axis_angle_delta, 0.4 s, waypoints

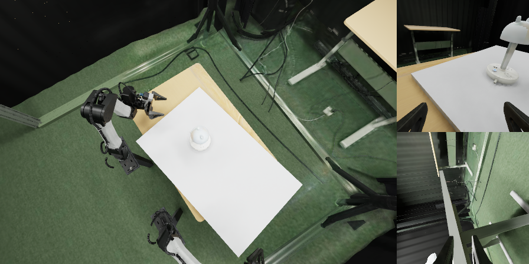R 327 -572 7, 88 38 -27, -27 -6 -96, 23. L 327 315 107, 77 -63 -4, -63 -77 10, 94. Camera 266 -119 1051, 14 21 -97, 83 -56 0

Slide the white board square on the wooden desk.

right position: 1.2 3.0 -0.2; rotation: 0.49 0.33 0.80 10.6; gripper: 1.6
left position: 0.3 0.6 1.4; rotation: 0.72 -0.67 0.20 4.9; gripper: 9.4
